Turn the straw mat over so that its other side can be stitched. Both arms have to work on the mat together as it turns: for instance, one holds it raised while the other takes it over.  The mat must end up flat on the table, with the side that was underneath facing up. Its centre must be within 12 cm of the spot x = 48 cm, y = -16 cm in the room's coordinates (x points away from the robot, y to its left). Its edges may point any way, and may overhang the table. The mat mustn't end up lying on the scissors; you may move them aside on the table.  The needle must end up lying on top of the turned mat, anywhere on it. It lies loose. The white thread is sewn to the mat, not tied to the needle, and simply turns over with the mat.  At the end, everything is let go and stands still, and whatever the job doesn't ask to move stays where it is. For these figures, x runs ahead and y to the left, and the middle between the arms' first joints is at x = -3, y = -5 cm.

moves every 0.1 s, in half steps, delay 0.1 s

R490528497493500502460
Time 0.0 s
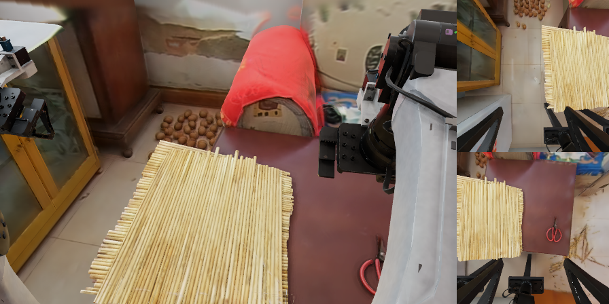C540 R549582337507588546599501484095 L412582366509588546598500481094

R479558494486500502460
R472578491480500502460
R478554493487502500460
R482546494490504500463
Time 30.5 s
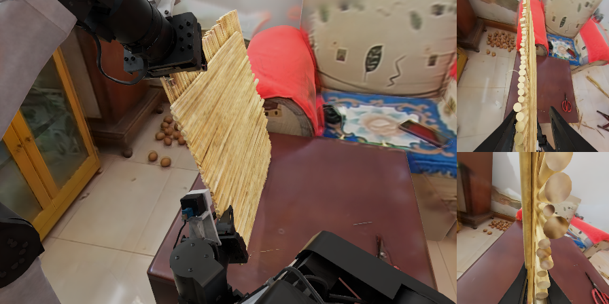C540 R500616350520504598593468483016 L486554369531569565595476480049

R504496498505502509490 L502504501
R504496498505502509490
R504496498504502508490 L491478483512494494500
R504498498502502507490 L480454467526492492500
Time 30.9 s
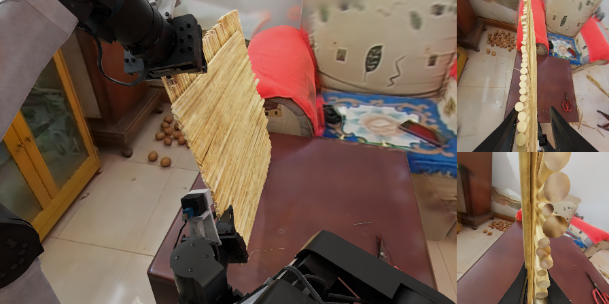C540 R500616350520504598594469482016 L486555369531569565595476480049

R502500497 L477446464529490492500
L461432465537488488500
L451440472536486490500
L463466486525488494500
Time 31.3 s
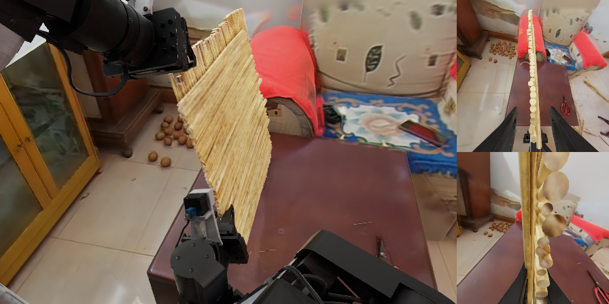C540 R500616350521503598594472481016 L481548360532559574595475479049

R497496498501500511490 L455472490519490495500
R494490498504500524490 L445484490515492497500
R494488498504502528490 L446496491511496499500
R488488499504500534490 L441494482514500498500
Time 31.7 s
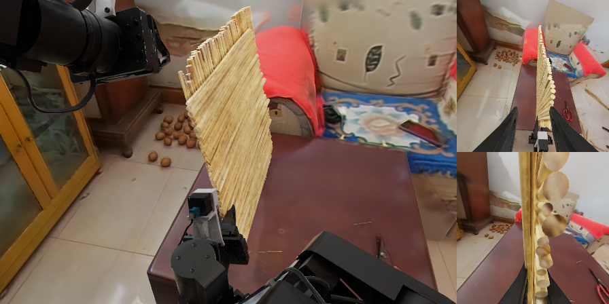C540 R501615350522503597595479479016 L472545356528551581595474483049

R483488499505500536490 L442490477514504498500
R479490501504498534490 L452494480513506500500
R476492502505496536490 L482492491510508500500
R476494502505494542490 L509496502504512501500
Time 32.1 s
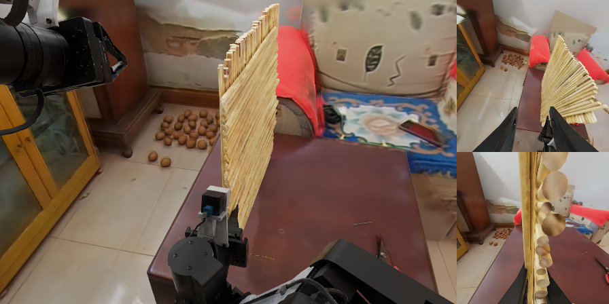C540 R502613349527503596596498473016 L459544351525545586596474486049

R477498500506494548490 L515496509503510500500
R480500500505494549490 L515498514502508501500
R486506499505494549490 L510498513502506501500
R491512498505494549490 L509498512
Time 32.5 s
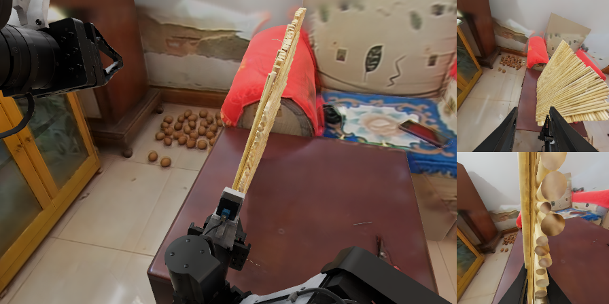C540 R503613348528504596593524472016 L460543350528544585595474482049

R494518498503496548490 L507498511
R501524496502496547490 L502498507
R508532496501496544490
R512538494501496544490
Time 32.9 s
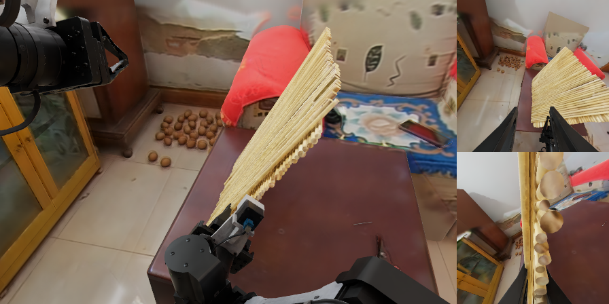C540 R503613348528506596583549473016 L461543351530544585595474480049

R512544494500498543490
R508544496500498543490
R500548497500498543490
R496550499498498542490
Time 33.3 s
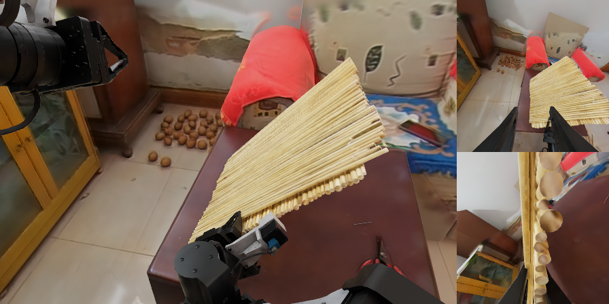C540 R507617346529508595565571474016 L461543351530544585595474480049

R487554500498500542490
R483556499498500542490
R472556501499502540490
R463554502499502540490
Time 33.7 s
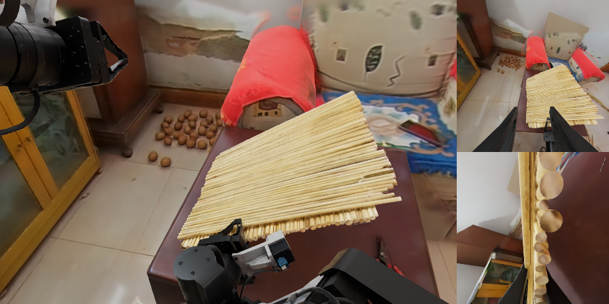C540 R506624347527513595539589477016 L461543351530544585595474480049

R446540504498502539490
R435524508498504539490
R434516510493502535490
R444518507489504530490
